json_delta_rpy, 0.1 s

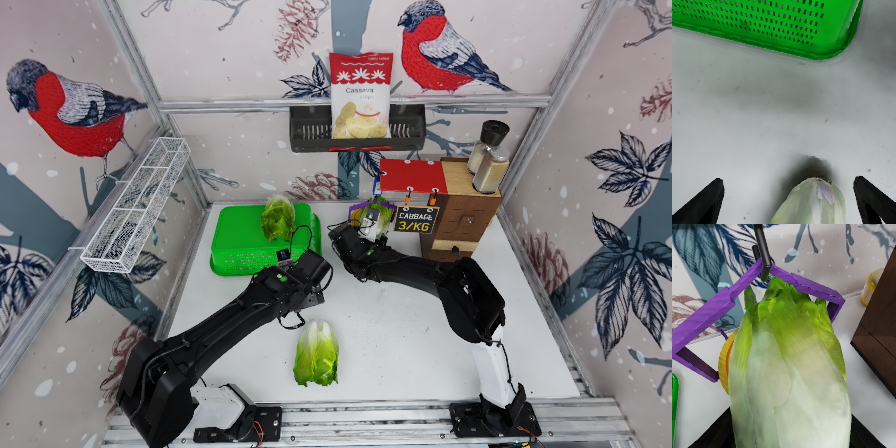R 475 -41 145, 87 -33 -38, -38 -92 -6, 67. L 264 177 144, 47 11 -88, 28 -96 2, 91. Camera -130 67 884, 66 0 -75, -2 -100 -1

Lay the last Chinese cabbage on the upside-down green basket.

{"right": {"position": {"x": 0.0, "y": -0.2, "z": 0.7}, "grip": 0.28}, "left": {"position": {"x": -11.3, "y": -6.0, "z": -2.5}, "rotation": {"roll": 0.0, "pitch": -0.3, "yaw": -1.3}, "grip": 1.00}}
